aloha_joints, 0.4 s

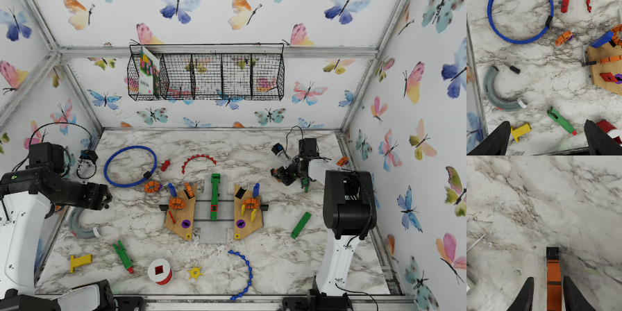R joints -1 116 73 -18 -24 -35, 464 -240 50, 45 41 -79, 65 -76 -1, 34. L joints 14 68 72 -71 11 21, 252 336 235, 42 -7 -90, -17 -99 0, 78. Camera -122 -60 883, 63 0 -78, 0 -100 0
[0.237, 1.190, 1.262, -1.241, 0.187, 0.371, 0.83, -0.014, 2.025, 1.277, -0.321, -0.414, -0.616, 0.35]

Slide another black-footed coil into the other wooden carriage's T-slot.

[0.237, 1.190, 1.262, -1.241, 0.187, 0.371, 0.82, -0.005, 2.046, 1.300, -0.298, -0.388, -0.599, 0.36]
